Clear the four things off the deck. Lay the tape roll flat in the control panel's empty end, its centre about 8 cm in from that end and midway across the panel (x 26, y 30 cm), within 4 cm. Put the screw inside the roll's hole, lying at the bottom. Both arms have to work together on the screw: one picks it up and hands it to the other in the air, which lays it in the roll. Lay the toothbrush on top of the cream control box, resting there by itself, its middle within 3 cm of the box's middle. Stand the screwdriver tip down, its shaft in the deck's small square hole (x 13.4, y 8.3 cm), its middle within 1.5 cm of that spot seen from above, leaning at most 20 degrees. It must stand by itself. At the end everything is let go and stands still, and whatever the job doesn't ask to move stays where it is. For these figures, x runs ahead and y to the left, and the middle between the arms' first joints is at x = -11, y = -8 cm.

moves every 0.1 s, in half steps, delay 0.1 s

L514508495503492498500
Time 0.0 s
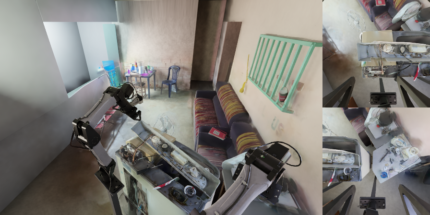C530 R583637340531586540575503434092 L456638458536585538572501430092

L529516489504486495500
L556532465505484494500
L573534447509484489500
L586538431511484487500
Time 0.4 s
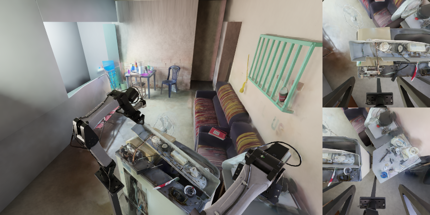C530 R583637340531586540575503434092 L462645452535587535572499430092

L591542427509484486500
L596546428508484484494
L601550428506484484494
L602550426506484484494
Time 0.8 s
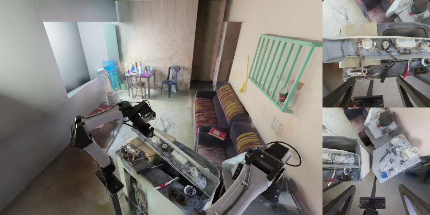C530 R583637340531586540575503434092 L478657435537587532568498427088

L607554426504486485500
L608564424502488489500
L609566422503490490500
L609564422503490490495
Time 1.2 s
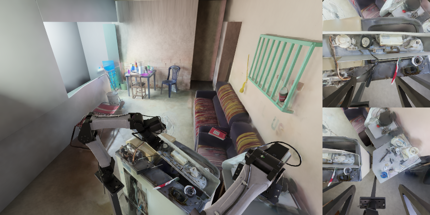C530 R583637340531586540575503434092 L494668418539587530566496425085

L609566419503492490495
L606564418503494490495
L611558418502494489500
L616548414502496486500
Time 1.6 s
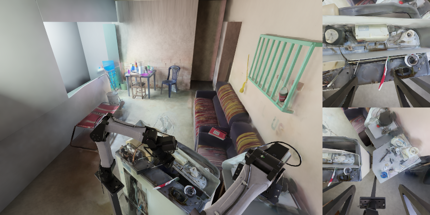C530 R583637340531586540575503434092 L508683402536589528564498423079

L620544414502496486500
L612544417502498489500
L603546421504498492500
L586540435504498492495
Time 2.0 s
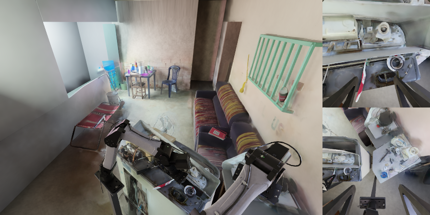C530 R583637340531586540575503434092 L525694387538589525562496422078

L572532446505498494495
L555522463505498494500
L547514473505496494500
L528506487506496495500
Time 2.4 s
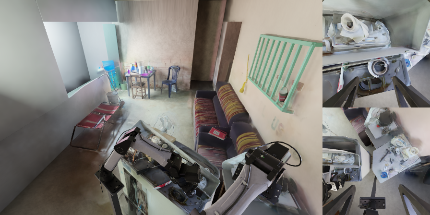C530 R583637340531586540575503434092 L536701377539589523560494420074

L518500497508496497500
L508498504509496499500
L508498504509496499500
L506500505509496499500
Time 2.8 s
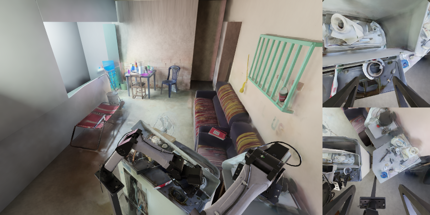C530 R583637340531586540575503434092 L538701375540589523560493421074

L504502505509496499500
L501504504507498500500
L498502504
L498500504
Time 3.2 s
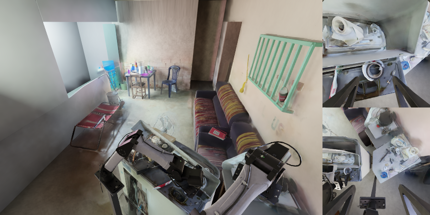C530 R583637340531586540575503434092 L539702376541587526561495421074

hold
hold
hold
hold
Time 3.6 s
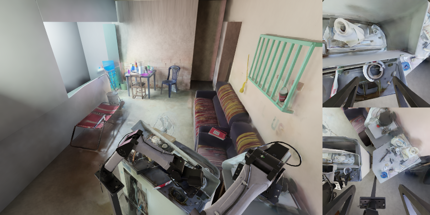C530 R583637340531586540575503434092 L539701376541587527561495421074

L506518501
L511534502503500500500
L512548503
L515552504
L512544503500502497500
L506542508500500500500
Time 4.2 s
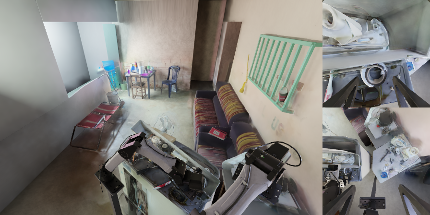C530 R583637340531586540575503434092 L539708376539588528562498421074

L501534509
L500528507
L499518506
L499516506
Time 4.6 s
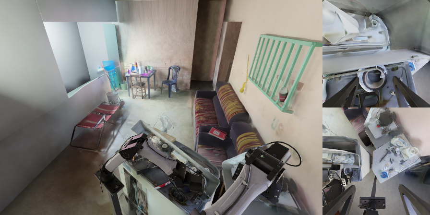C530 R583637340531586540575503434092 L540711376538588529562499421074

L499516506
L499516506
L499512506
L502506503
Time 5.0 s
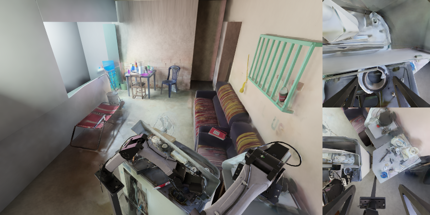C530 R583637340531586540575503434092 L539712376538588529562499421074

L502502503
L502500503
L501502504
L500502503
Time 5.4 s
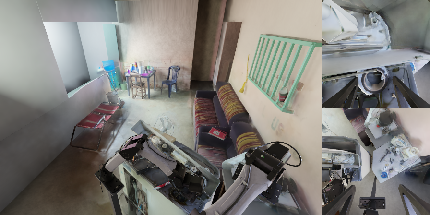C530 R583637340531586540575503434092 L540712376539587528562498421074

hold
hold
hold
L497502500500502500460
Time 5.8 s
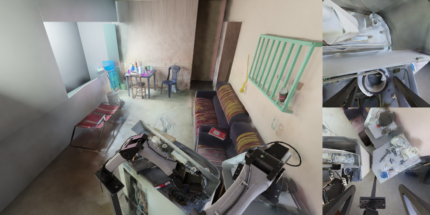C530 R583637340531586540575503434092 L540712377539587529562498421074

L497504500500502500460
L499502498500502500460
L499502498500500500460
L497502500500500500460
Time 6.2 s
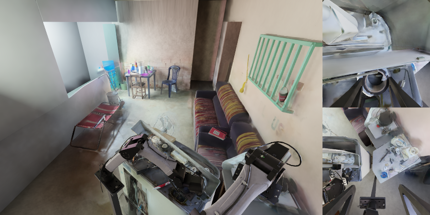C530 R583637340531586540575503434092 L540713377539587529561498421052

L499500498500500500460
L491478501500500503490
L485456503502500506490
L467432509502500503490
L452408515500500500490
R503498500 L417390535502504499490
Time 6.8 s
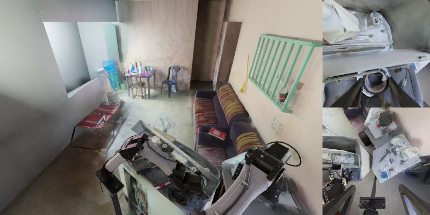C530 R583637340531586540575503434092 L538712377537588529561500421052

R505498504500498497500 L394374552503508498490
R493508517500484490500 L384376576506508498490
R478520531499470486500 L387388593507510500490
R446540549496446481491 L386408609510508503490
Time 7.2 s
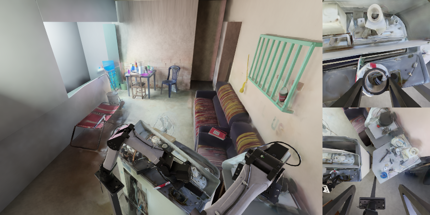C530 R583639342530587540577502436092 L522699386537588530559502419052

R426544558496430474491 L384420613509510506490
R414546562496418471489 L393428604508510504490
R414550562498412470493 L401430596507510503490
R420550560495410469491 L418440574504510502490
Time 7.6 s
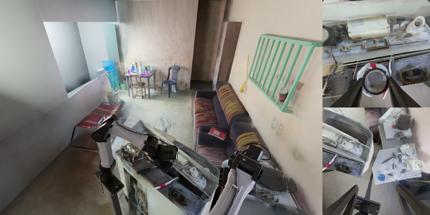C530 R568649350519587545595495469079 L505690406535587535559508420052

R423550558496410471494 L430450560502512503490
R427546555498408470492 L435458550501516504490
R427546553499408471495 L435460547499518506490
R427546553499408471493 L424454562499522506490
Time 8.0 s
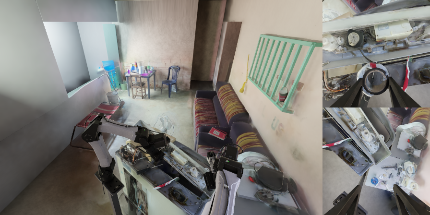C530 R554660357505588546597485517068 L494684419534586538557512419052

R428548554497406472495 L414446576501524504490
R430556553494406475492 L408444591502524503490
R429560551494406475495 L407442594503526500490
R426560551492406476492 L418448591504524499490
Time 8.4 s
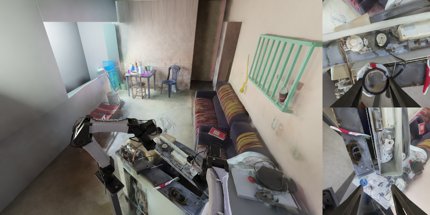C530 R542669363493590543576477561059 L480678437533586539556516419052

R425560549495406476495 L428452589505522496490
R423562551494406477492 L451456572505520494490
R422562549494406477494 L471452565505516489490
R417562552494406477491 L499448553507516485490
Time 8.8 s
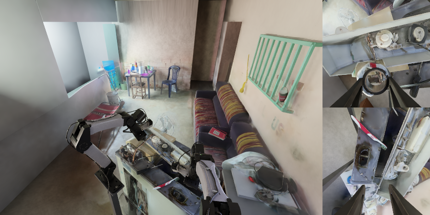C530 R530680370484594531537476590049 L464677455528587541557520420052

R416558558496406478494 L517450547508516484490
R415550564498410480491 L520458562512514482490
R417552562499416481494 L521462584515514479490
R425548554497430485493 L524480588515508479490
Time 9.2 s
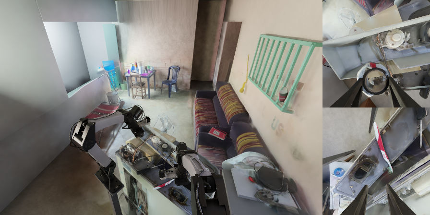C530 R517691378482597517490481598038 L460677463527588539555519419052

R434546542495442486500 L531496581516508481490
R452532532496458491500 L535500549512508482490
R462524522497470492500 L529506526507506485490
R481512511496482495500 L521500509505506486490
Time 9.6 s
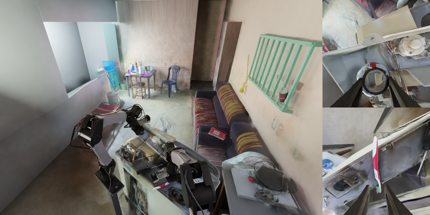C530 R507699386483598510462484591032 L460682473528587541556520419052

R491504504496490495500 L522488506505506486490
R497500500498494497500 L522478506505506486490
R498500497498496497500 L521476505505506486490
R498502497496496498500 L521476505505504486490
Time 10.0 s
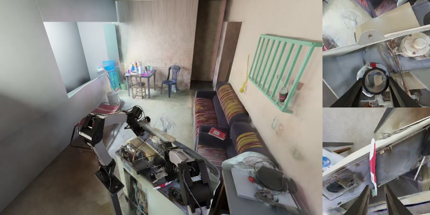C530 R506700387483598510458484589032 L460684473528587541555520419052

R498502497496496498500 L521476505505504486490
R498502497 L518478504503504488490
R499502491 L512480503503502490490
R502502489 L510480503504502492490
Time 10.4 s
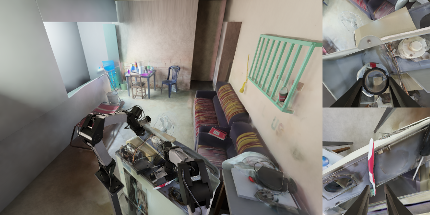C530 R505700388483598510457484589032 L462683474532586541555519418052

R503502490 L505482504504500495490
R503502493 L504482505
R502502496 L502484503
L501484504
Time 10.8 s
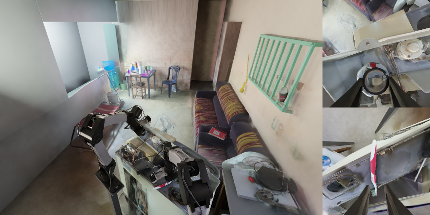C530 R505700387484598508456485589032 L462683474534585540554518418052

L501486504
L500488503
L498494501
hold
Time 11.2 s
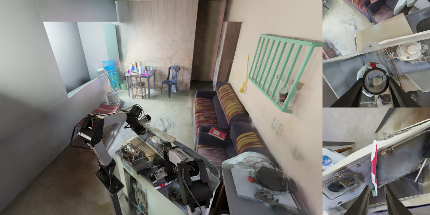C530 R505700387484598508456486589032 L463681474534584542554519418052

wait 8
R498514504503502498500 L505516511502500499490
R496530508508502494500 L511530522503498498490
R494542505506502495500 L510542525
R492552499 L508560521
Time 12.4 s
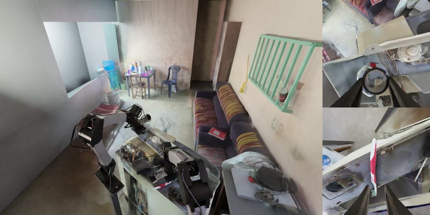C530 R505701387485598509455485588032 L463680476536582544555520419052

R495548496500502497500 L502572513492498503490
R496542495499502498500 L501570509492498503490
R496528498 L501564504492500503490
R496520498 L499562498492500503490
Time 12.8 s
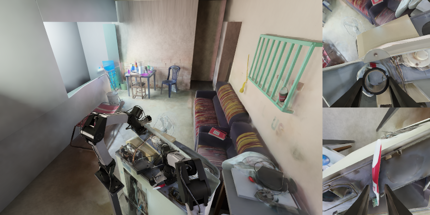C530 R505707386487599508455487588032 L464685478535582545555520419052

R496514498 L498556497491500504490
R495512496 L499548496491500504490
R496512495 L499542496492500503490
R496510495 L499538496492500503490
